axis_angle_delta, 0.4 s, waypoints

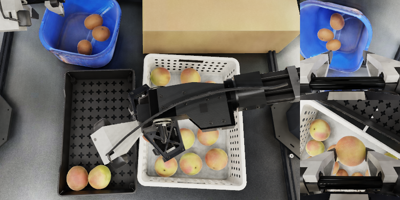R -34 -22 130, 0 1 -100, 88 48 1, 50. L 243 229 172, 8 -14 -99, -1 99 -14, 60. Camera -127 -1 691, 28 -3 -96, -1 -100 2

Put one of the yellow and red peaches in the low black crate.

right position: -6.5 6.4 -1.0; rotation: -0.02 0.01 -1.00 15.8; gripper: 4.4
left position: 0.0 4.1 0.1; rotation: -0.41 -0.49 0.77 12.9; gripper: 6.0
